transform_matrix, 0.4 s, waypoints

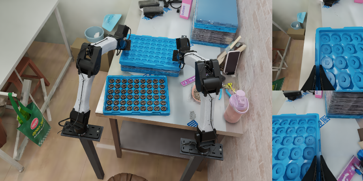R 532 -166 110, 74 0 -67, 0 -100 0, 11. L 571 191 108, 70 1 -72, 1 -100 -1, 11. Camera -508 -74 1088, 60 11 -79, 17 -99 -1
right matrix: 0.674 0.004 0.739 0.532 0.005 -1.000 0.002 -0.166 0.739 0.002 -0.674 0.110; gripper: 0.011
left matrix: 0.717 0.006 0.697 0.571 -0.001 -1.000 0.010 0.191 0.697 -0.008 -0.717 0.108; gripper: 0.011

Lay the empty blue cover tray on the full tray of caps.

right matrix: 0.651 0.091 0.753 0.402 0.062 -0.996 0.067 -0.143 0.756 0.003 -0.654 0.146; gripper: 0.005
left matrix: 0.692 0.106 0.715 0.406 0.067 -0.994 0.082 0.216 0.719 -0.009 -0.695 0.146; gripper: 0.006
